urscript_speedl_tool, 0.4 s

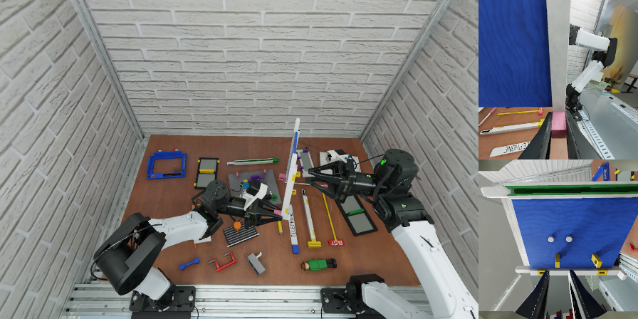R 194 505 346, -98 5 21, 2 98 -18, 27. L 116 630 299, 97 -5 -22, -23 -16 -96, 16. Camera 897, 1 78 62, 100 -1 0

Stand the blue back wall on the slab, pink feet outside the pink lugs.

speedl(in_tool([0.000, 0.000, 0.000, 0.00, 0.00, 0.00]), a=5) # right
rq_move(177) # right
speedl(in_tool([0.000, 0.000, -0.001, 0.00, 0.00, 0.00]), a=5) # left
rq_move(255) # left
